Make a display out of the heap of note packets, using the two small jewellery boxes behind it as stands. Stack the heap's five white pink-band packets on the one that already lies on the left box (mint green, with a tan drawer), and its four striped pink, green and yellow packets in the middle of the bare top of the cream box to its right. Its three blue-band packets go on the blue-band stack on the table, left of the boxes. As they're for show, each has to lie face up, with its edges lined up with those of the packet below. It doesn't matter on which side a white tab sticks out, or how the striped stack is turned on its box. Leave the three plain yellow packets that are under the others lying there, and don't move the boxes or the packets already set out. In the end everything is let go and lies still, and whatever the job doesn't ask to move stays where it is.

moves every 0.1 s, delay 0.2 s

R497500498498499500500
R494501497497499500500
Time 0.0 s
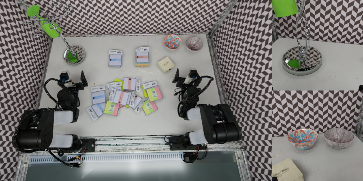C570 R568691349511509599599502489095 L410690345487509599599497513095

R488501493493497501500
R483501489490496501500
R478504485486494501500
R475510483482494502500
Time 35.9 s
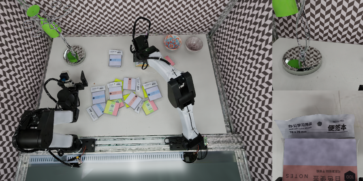C570 R509709382500585552600500499080 L410690345487509599599497513095

R500497501
R500497501
R500488499 L502501497498500500500
R500479498 L504502495496500500500
R501457493 L509505488492499499500
R501434489 L513508482488499499500
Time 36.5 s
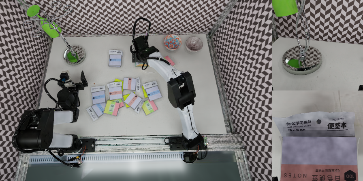C570 R509709381501586552600499500094 L410690345487509599599497513095

R517432475503499501500 L516515476483499499500
R534439459503498501500 L515524472478498499500
R551461447502497500500 L516533469473497499500
R555477449504496501500 L515537467470496499500
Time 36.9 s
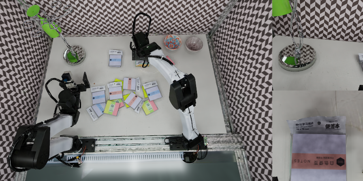C570 R510698377500586551600499501094 L416687341490514598599497511095

R560491454505495502500 L515537466469495499500
R560495455506494502500 L514531465469494500500
R556491456508492503500 L516530462468494500500
R553488458509491503500 L516530457467494500500
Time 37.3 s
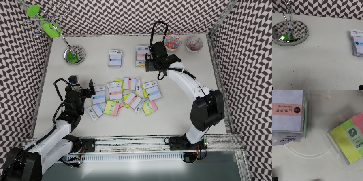C570 R530694356500587549600498504094 L424693332492536593599496510095

R545487464509491503500 L516531453466493500500
R538490469508491502500 L515530450466492501500
R525493479506492501500 L512528451467492501500
R516495484504493501500 L509526453469492502500
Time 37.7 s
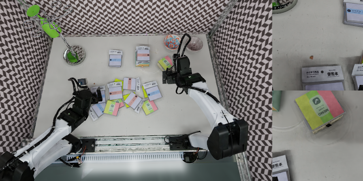C570 R550693341496585553600499508094 L435699322495561579599496510095

R506495494503494501500 L503520461475492502500
R502495498502496501500 L502515468480494502500
R500495500502498501500 L498509478487495502500
R501495500 L496504485492496501500
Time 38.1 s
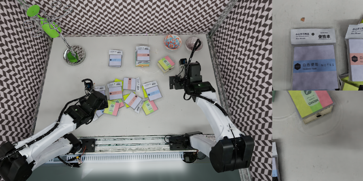C570 R556693336493583555599499513094 L441705312493579561599498513095

R501495501 L495501491495497501500
R502495501 L496499494497498501500
R501495501 L497498496498498502500
R501496500 L497498497
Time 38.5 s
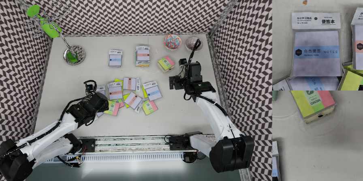C570 R556693336492583555599500515094 L442707307492584553599499517095

R500498500 L497498498
L497500499
L497500499
hold
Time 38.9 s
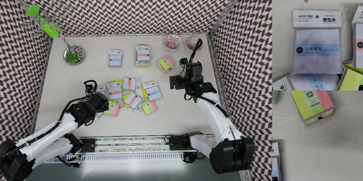C570 R556692336491582556599500515094 L441707306491585552598500518095

hold
L500499502
hold
hold
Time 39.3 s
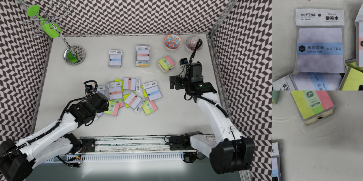C570 R556692336491582556599500515094 L441707306489585551598501518095

hold
hold
L500502507498501498500
L499504513497501497500
L499510525494502494500
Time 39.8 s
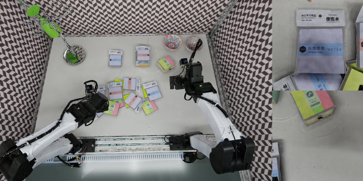C570 R556692336491582556599500515094 L441707306489585551598502519095

L500515533491503492500
L504521531492504491500
L508523525493506490500
L511522513497507492500
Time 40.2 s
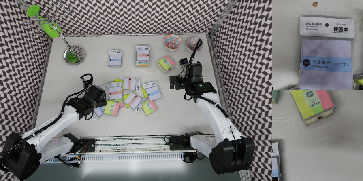C570 R556692336491582556599500515094 L438710312488588546598501522095

L510519508499506493500
L509515503501505495500
L505517499500503496500
L502515496499502498500
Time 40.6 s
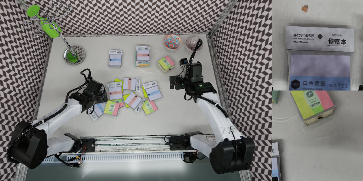C570 R556692336491582556599500515094 L439716318495591542598496519095

L502511496498502498500
L501508496498502498500
L501507496498502498500
L501507496498502498500
